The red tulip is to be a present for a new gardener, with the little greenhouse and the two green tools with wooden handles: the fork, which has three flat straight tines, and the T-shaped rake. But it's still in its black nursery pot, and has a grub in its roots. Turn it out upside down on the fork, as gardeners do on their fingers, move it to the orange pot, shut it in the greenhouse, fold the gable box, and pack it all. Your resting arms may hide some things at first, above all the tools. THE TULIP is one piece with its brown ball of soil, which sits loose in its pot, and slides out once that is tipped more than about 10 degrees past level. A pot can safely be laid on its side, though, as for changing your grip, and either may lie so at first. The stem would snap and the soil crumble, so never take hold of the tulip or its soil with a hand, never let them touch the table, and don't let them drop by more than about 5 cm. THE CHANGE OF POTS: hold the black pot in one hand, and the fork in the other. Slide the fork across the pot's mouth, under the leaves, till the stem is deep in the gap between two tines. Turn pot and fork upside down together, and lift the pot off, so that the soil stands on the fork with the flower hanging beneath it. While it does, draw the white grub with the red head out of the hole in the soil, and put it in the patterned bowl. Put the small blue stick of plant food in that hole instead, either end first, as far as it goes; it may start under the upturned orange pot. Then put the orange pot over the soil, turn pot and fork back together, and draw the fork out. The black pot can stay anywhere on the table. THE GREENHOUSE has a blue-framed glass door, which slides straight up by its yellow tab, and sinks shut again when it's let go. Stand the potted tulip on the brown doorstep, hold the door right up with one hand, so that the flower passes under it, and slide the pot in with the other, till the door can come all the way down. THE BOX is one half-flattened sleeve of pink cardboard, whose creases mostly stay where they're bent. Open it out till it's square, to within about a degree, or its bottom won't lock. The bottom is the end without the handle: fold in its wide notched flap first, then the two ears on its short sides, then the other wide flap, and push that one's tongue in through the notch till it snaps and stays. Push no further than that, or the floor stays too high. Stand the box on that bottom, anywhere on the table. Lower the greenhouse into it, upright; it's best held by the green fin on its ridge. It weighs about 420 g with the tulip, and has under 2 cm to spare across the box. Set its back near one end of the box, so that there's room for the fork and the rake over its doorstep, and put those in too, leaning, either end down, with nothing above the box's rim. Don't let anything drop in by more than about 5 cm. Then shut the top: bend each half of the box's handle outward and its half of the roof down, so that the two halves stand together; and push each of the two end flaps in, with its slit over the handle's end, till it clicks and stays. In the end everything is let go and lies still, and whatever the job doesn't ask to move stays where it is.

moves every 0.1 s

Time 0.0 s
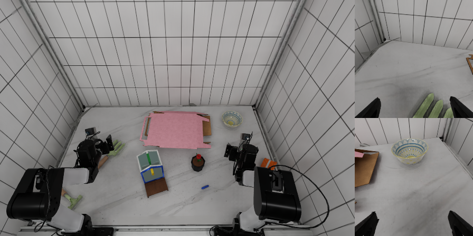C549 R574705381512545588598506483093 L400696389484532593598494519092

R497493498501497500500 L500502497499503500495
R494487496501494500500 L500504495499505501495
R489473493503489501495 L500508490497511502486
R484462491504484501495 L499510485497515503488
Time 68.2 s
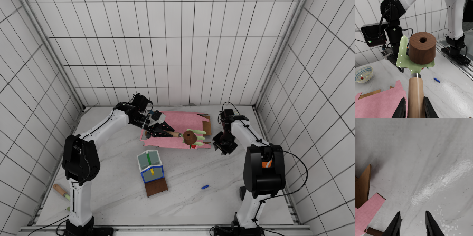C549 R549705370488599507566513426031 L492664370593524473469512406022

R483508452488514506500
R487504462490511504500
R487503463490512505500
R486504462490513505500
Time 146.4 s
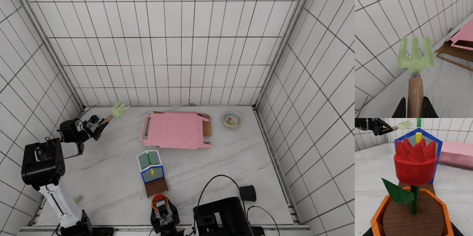C549 R478708314465518592593499536062 L401692413551520583576535445022

R508499502505504498490 L483515511488497494490
R508499502504504498490 L481518512488497494490
R509499502504504497490 L481521512488497494490
R509500502505504497490 L483518513489497495490
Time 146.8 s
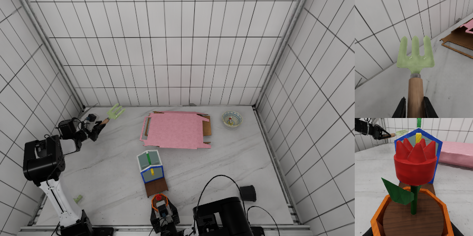C549 R478708314465518592593499536062 L393701416546531583581522446022

R509499502505504497490 L481521513488496494490
R508499502504504498490 L480522513488496494490
R509500502504504497490 L482518513490497494490
R509500502504504497490 L485519510491497495490
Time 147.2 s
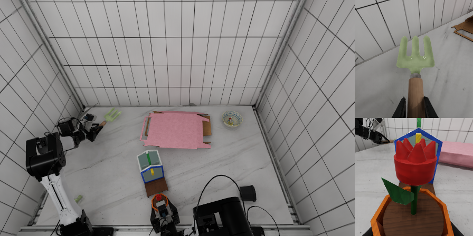C549 R478708314465518592593499536062 L386711420542542581586510451022

R509499502505504497490 L490516508493499495490
R508499502504504498490 L493512508495500496490
R508499502504504498490 L496505508499501497490
R508499502504504498490 L499502507
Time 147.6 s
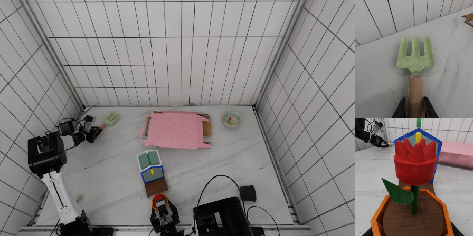C549 R478708314465518592593499536062 L383719420540548578589502454022

R508499502504504498490 L501500506503503499490
R508499502504504498490 L502499507504503499490
R507499501504503498490 L502497508505503499490
R507500501504503498490 L502496508506503499490
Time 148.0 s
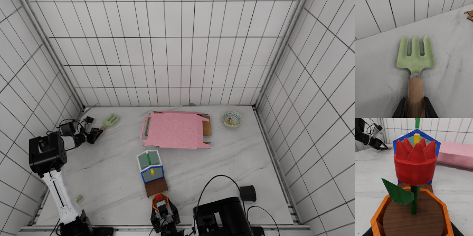C549 R478708314466518592594498535062 L382721420540549578589501454022

R506500501503503498490 L502499508505503500490
R506500501503503498490 L502502507505503500490
R506500501503503498490 L502503506504503499490
R506500501503503498490 L503502504503503499490
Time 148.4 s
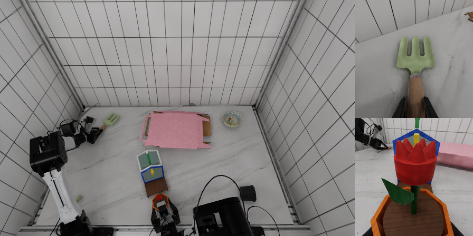C549 R479708314466517592594498535062 L382721422540547579589503454022

R505499501503503498490 L503503503502503499490
R505499501503502498490 L504503502502503499490
R505499501503502499490 L504502502502503499490
R505499501503502499490 L504502502502503499490
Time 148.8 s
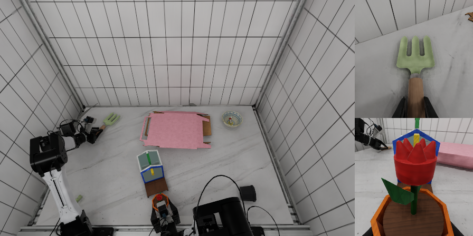C549 R478708314466517592594498535062 L382721422540547579589503454022

R506500501503502498490 L504503502502503499490
R506500501503502497490 L504502502502503499490
R506501501503502497490 L504502502502503499490
R506501501503502497490 L504503502502503499490
R507501501503502497490 L504502502502503499490
R506501501503502497490 L504503502501503499490
R506501501503502497490 L504503501501503499490
R507501501503502497490 L504503502501503499490
R506501501503502497490 L504503501501503499524
R506501501503502497490 L504503501501503499524
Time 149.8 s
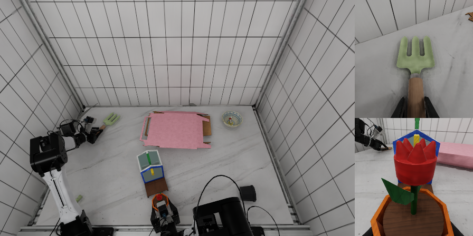C549 R478708314466517592594499535062 L382722422539547579589503454034

R506501501503502497490 L504502501501503499521
R506501501503502497490 L504499502502503499500
R506501501503502497490 L504495503503504499500
R506501501503502497490 L504495503503504499500
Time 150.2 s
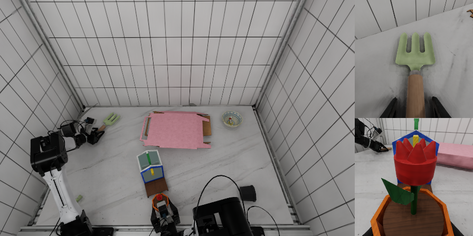C549 R479708314467516593594498534062 L382723422539548579589502454045

R505501501503502497490 L504489502503504499500
R504501501502501498490 L503484501503504499500
R504501501 L504470497503503499500
R503501501 L505456493503503499500
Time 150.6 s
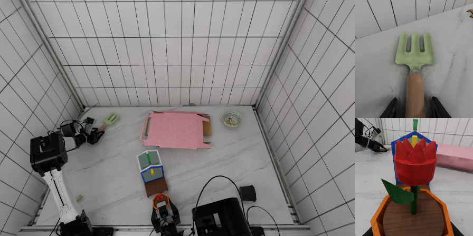C549 R479708314468516593594497533062 L382723421539549578589501454045

R503501501 L513441485503501499495
R503501501 L520429480504499500495
R503501501 L531427475503497500493
R503502501 L537430472502496500500
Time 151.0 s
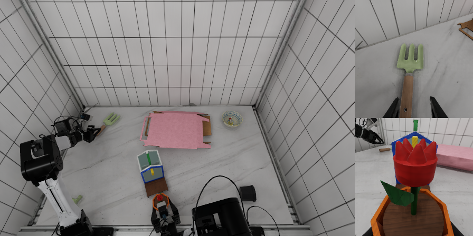C549 R479708314467515593594496533062 L385706413535550580591502459038

R503501501 L544437470500495499500
R503501501 L544442468499494498500
R503501501 L539453469498493498500
R503501501 L535462471498493498500
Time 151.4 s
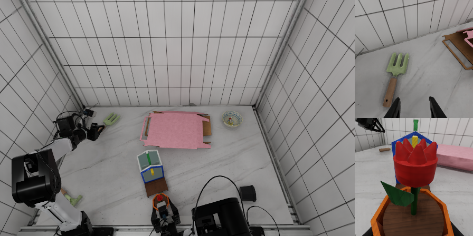C549 R479708314467515593594496533062 L398690403529551581594502466037

R503501501 L532471472498493498500
R503501501 L533479471497493498500
R502501501 L534481470498493498500
L535480470499493498500
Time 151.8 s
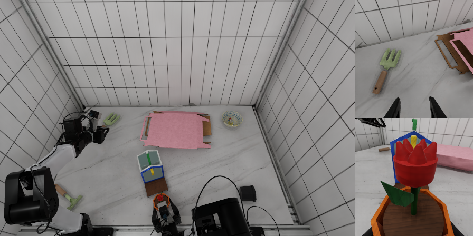C549 R480708314468515593594496533062 L408685394523555580596500473037

L534480469499492499500
L533480470499491499500
L532482469499491498500
L520487479500493498500
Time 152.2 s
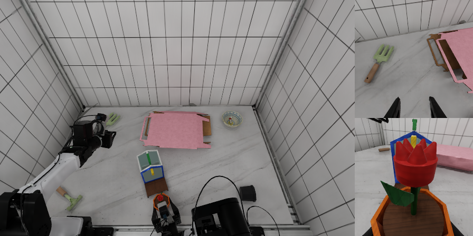C549 R480708314468515593594496533062 L419680384517557581598500479037

L519489478499492498500
L523488476499492498500
L530485469498492499500
L522485477500494498500
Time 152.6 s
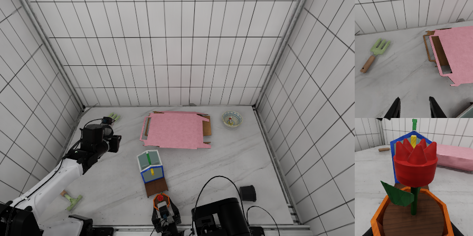C549 R480708314468515593594496533062 L428678377512560579599500485037

L518486478500492498500
L519485477500491498500
L529481471500491498500
L521478480502493497500
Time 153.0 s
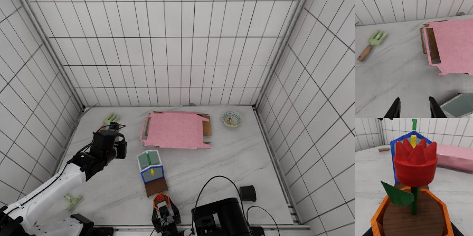C549 R480708314468515593594496533062 L436679368507563577600501491037

L517474482502491497500
L518475480502489497500
L528474473501490497500
L520480480501492497500
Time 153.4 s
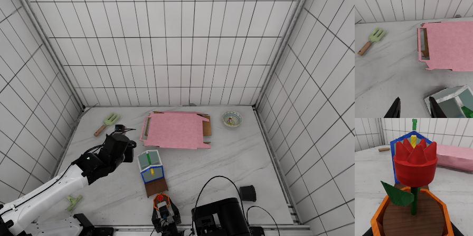C549 R480708314468515593594496533062 L444673361503563577600500497037

L515485480500490498500
L516487477499489499500
L526484471498489498500
L529487470498489497500
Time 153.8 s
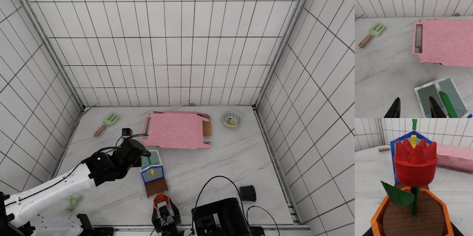C549 R480708314468515593594496533062 L452671353497565576600500504037

L524494469498487498500
L520500469498487499500
L519506469498487499500
L518509471498487499500
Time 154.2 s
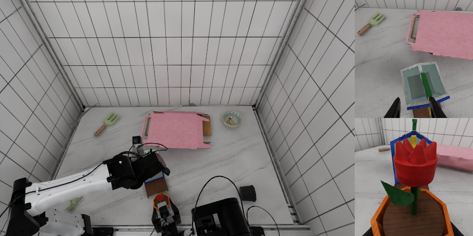C549 R480708314468515593594496533062 L462673344490568573599501513037

L519511471498488499500
L518512474499489499500
L516511477499490498500
L512509481500491498500
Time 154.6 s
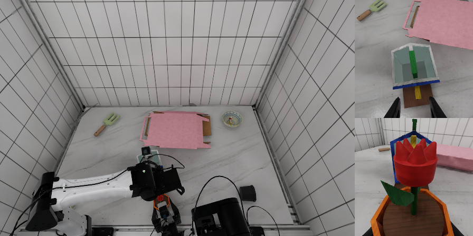C549 R480708314468515593594496533062 L470679336484570570598501521037

L509505485500492498500
L505501490500495499500
L503501494500496499500
L502503497
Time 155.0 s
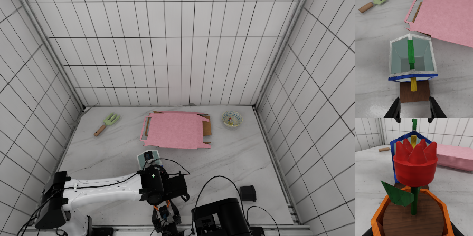C549 R480708314468515593594496533062 L472682334481570569596499528037

L503504497
L504505497
L504504497499500501500
L502505499
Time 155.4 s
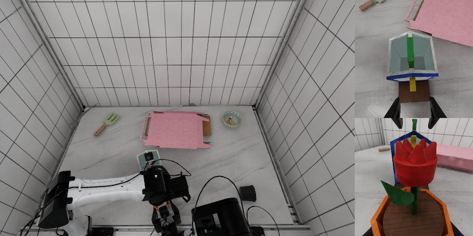C549 R480708314468515593594496533062 L472684334479570568596500529037

L501505501
L500504502
L500504500
L498503499
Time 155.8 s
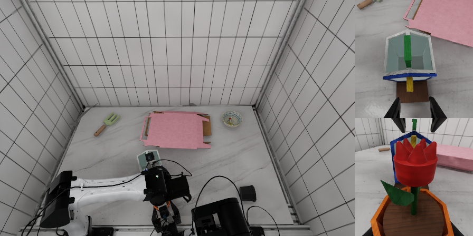C549 R480708314468515593594496533062 L473685334481570568596498529037

L498502499
L497502499499502502500
L497502499499502503500
L497502499499502503500
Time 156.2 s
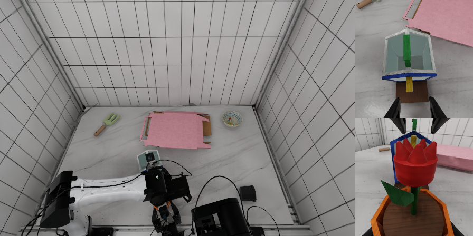C549 R480708314468515593594496533062 L473685334481570568596498529037

L497500499
L497500499
L497500499
L497500499
L497500499
L497500499
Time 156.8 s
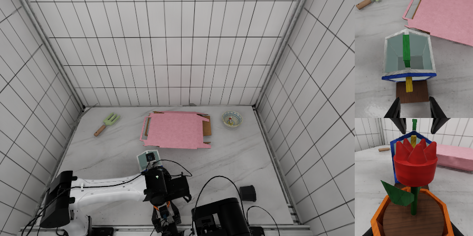C549 R480708314468515593594496533062 L473685334481570568596499528037

L497500499
L498500499
L498500499
L498499499
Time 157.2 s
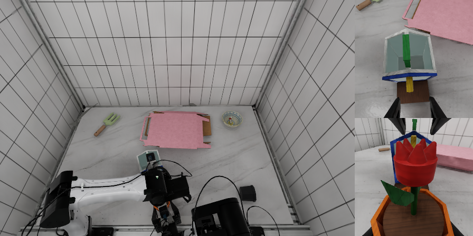C549 R480708314468515593594496533062 L473686334480570568596500528037

L497500500500499499500
L497500501
L494503503
L493505505500498498500
L494507508
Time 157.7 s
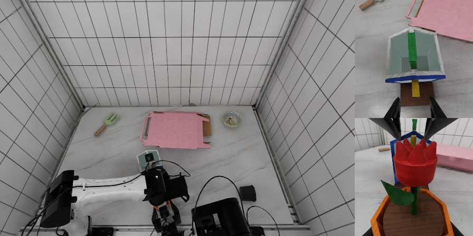C549 R480708314468515593594496533062 L470689335477570568596503529037

L497505509500499496500
L500503508500500495500
L502501506500500495500
L503501505500501495500
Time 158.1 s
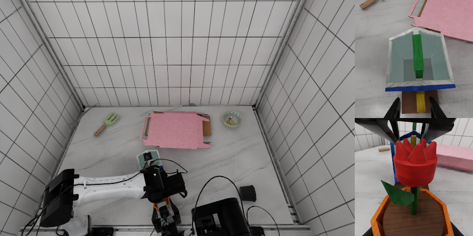C549 R480708314468515593594496533062 L468691338476570567595504530037

L504501505500501495500
L503501504500500496500
L504499504500500495500
L504500504500500495500
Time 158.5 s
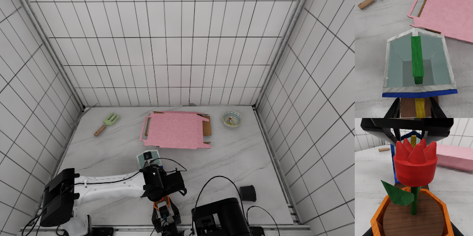C549 R480708314468515593594496533062 L468692339477570567595503530037

L504500503500500496500
L504500502501500496500
L505498500501500496500
L504498500500500497500
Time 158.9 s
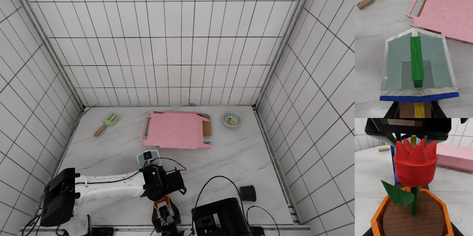C549 R480708314468515593594496533062 L468693340477570567595503530037

L504497500500500497500
L504497500500500497500
L504497500500500497500
L504497500500500497500
L504497500500500497500
L504497500500500497500
L504497500500500497500
L504497500
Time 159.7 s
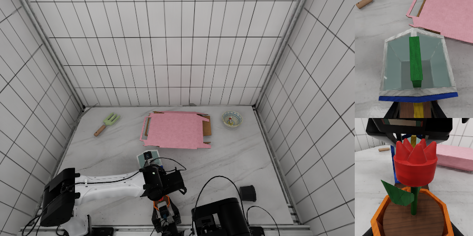C549 R480708314468515593594496533062 L469693340477570568595502530037

L503497500
L503497500
L502497500
L502497500
L502497499
L502497499
L502497499
L502497499
L502497500
L502497499500500498495
L502497500500500498495
L502497500500500498490
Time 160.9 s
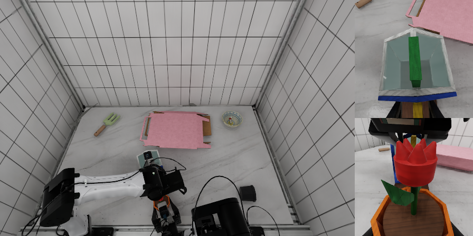C549 R480708314468515593594496533062 L469693340478570568596502530031

L502498500500500498490
L502498500500500499490
L502498500500500499490
L501498500500500499490
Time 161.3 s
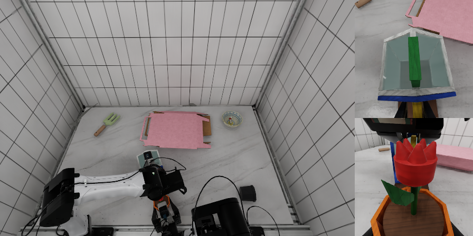C549 R480708314468515593594496533062 L469693340478570568596501530016

L501498500500500499491
L501498500500500499493
L500498499500500499494
L500498499500500499495
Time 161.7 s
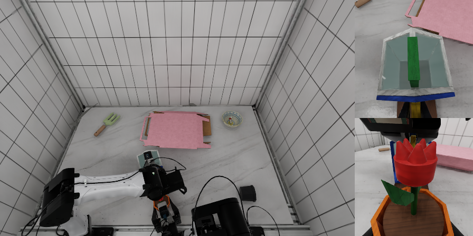C549 R480708314468515593594496533062 L469693340478570568596501530011

L500498499500500499495
L501498500500500499505
L501498500
L501498500
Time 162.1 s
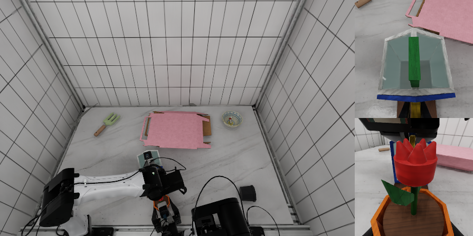C549 R480708314468515593594496533062 L469693340478570568596501530010

L501498500
L501498500
L501498500
L502498500
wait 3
L502490500501500498500
L503481500501500497500
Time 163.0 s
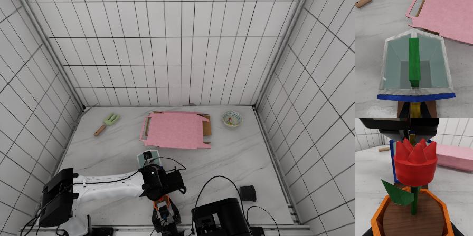C549 R480708314468515593594496533062 L469692340479571568596501529010

L503474500501500497500
L503471500501500497500
L502471500
L502470499
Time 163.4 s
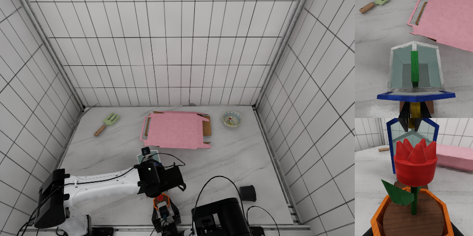C549 R480708314468515593594496533062 L468684340479571568596500529010

L502469499
L502469499
L502470499
L502472499
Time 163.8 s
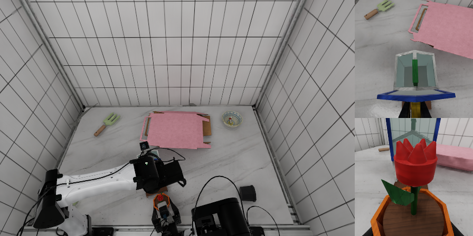C549 R480708314468515593594496533062 L468675340479571568596500529010

L503474500501500500500
L504476500
L504476499
L505476499
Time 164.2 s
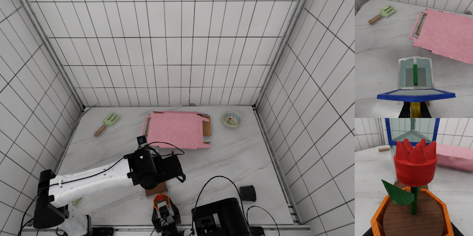C549 R480708314468515593594496533062 L468665340480571568596499529010

L505478500
L506481500
L506488500
L507493500
